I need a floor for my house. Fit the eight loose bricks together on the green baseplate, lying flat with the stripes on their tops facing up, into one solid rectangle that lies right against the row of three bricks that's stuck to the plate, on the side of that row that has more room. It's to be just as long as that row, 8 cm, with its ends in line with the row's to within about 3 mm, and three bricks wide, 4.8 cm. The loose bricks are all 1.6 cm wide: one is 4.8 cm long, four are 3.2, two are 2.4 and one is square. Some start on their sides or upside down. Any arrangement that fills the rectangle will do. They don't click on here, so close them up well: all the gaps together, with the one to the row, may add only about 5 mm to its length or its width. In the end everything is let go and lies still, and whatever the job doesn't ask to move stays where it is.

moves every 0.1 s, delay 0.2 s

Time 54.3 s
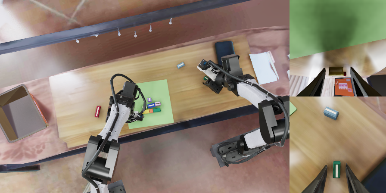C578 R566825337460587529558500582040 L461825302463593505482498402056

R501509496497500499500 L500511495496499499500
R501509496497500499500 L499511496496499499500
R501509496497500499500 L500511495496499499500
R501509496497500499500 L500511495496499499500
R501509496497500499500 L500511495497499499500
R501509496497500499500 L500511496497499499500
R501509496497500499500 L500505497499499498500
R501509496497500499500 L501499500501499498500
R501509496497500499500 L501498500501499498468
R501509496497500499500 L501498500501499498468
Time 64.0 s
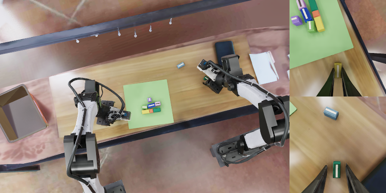C578 R566825337460587529558500582040 L471826297551586491482500402015

R501509496497500499500 L503471505509500498495
R501509496497500499500 L503463508512500498504
R501509495497500499500 L503456510514500499500
R501509496497500499500 L516466519504489498500
R501509495497500499500 L530478528493477496500
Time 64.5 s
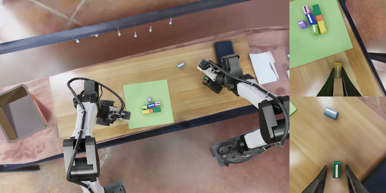C578 R566825337460587529558500582040 L471821298551586495482505402015

R501509495497500499500 L547487541489469498500
R501509496497500499500 L557495549489464500500
R501509495497500499500 L553499542492469500500
R501509496497500499500 L543499536496473500500
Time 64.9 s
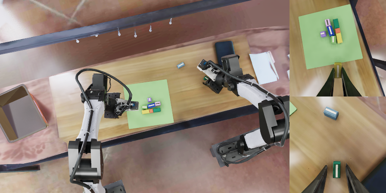C578 R566825337460587529558500582040 L481817307551586502496505400015

R501509495497500499500 L520506518496483500500
R501509495497500499500 L505512503496491501500
R501509495497500499500 L500512498497497499500
R501509495497500499500 L502510497499500498500
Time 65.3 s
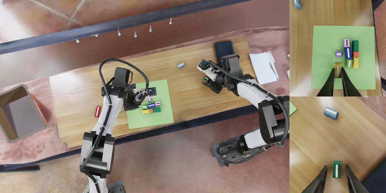C578 R566825337460587529558500582040 L495820315549587508515500401015

R501509496497500499500 L506509497499501497500
R501509495497500499500 L510507497500502497500
R501509495497500499500 L511505497500503497500
R501509495497500499500 L510504496500503497500
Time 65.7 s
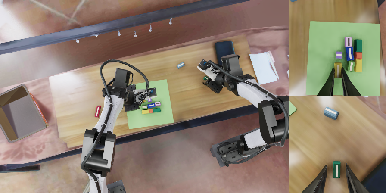C578 R566825337460587529558500582040 L495824315550587508516500401015

R501509496497500499500 L504507496499501499500
R501509495497500499500 L499511495497500501500
R501509496497500499500 L498514493496500502500
R501509496497500499500 L498517492495500502500
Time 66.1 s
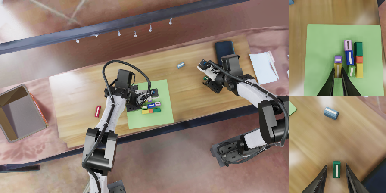C578 R566825337460587529558500582040 L497825315551586508514500401015

R501509495497500499500 L498517492495500502500
R501509496497500499500 L498517492495500502500
R501509495497500499500 L498517492495500502500
R501509496497500499500 L498517492495500502500
R501509495497500499500 L498517492495500502500
R501509495497500499500 L498517492495500502500
R501509496497500499500 L498517492495500502500
R501509496497500499500 L498517492495500502500
R501505497498500499500 L499508495498500502514
R500500499500500500500 L499499497500500501500
R500499499500500500469 L499499498
R500499500500500500469 L498499498500500501494
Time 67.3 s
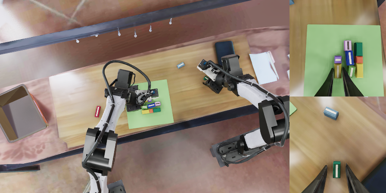C578 R566825337460587529558500582040 L497825315551586508514500401023

R500499500501500500486 L501484501504500499493
R500498500501500500495 L504470504507501497500
R497489504504500502495 L504462506509501497500
R495480508508499504495 L504455507511501496500
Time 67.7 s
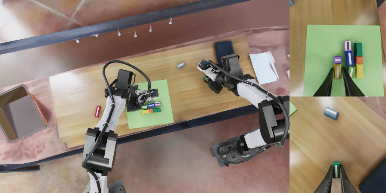C578 R566825337460587528558500582015 L497825315551586508514500401022

R494471510511499504504 L486460507506489499510
R494465511512499504500 L467470505500477502510
R486465507508496503500 L450481498496464502515
R477466503504492502500 L436487494495454501510
